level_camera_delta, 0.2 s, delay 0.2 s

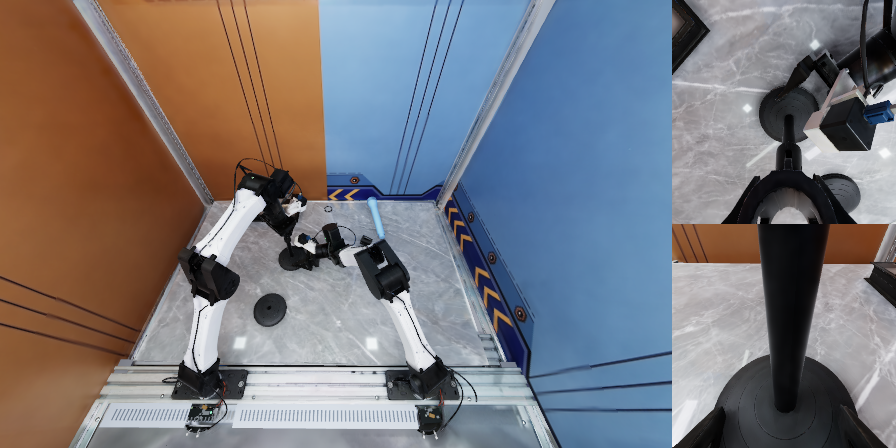R -161 767 479, -95 31 2, 1 -1 100, 79. L -182 613 483, 7 99 15, 74 5 -67, 37. Camera 796, 0 77 64, 100 0 0

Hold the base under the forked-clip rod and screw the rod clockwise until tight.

R502515498497501497501 L500500499501514503499
